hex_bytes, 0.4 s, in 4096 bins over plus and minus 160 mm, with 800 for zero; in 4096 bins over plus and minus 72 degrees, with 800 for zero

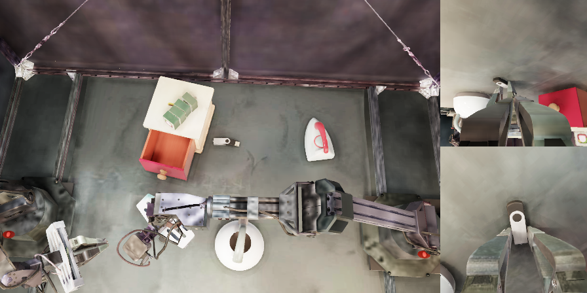R -133 1025 154, -5 100 -6, -75 0 66, 18. L -278 957 105, 63 71 31, -45 0 89, 0. Camera 1037, 0 94 34, 100 0 0

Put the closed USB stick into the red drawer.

7B285C5297CA7FC790EC1800800800800800800FFF
